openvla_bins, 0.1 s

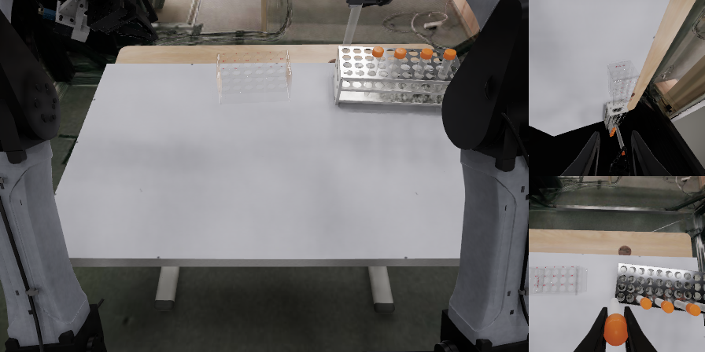R 158 -295 626, -4 1 100, 100 -3 4, 20. L -183 -240 593, 46 24 86, -9 -95 31, 35. Camera 559, 0 -59 -81

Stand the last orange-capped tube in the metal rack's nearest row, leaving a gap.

128 127 129 129 128 128 0 128 128 128 128 128 128 96
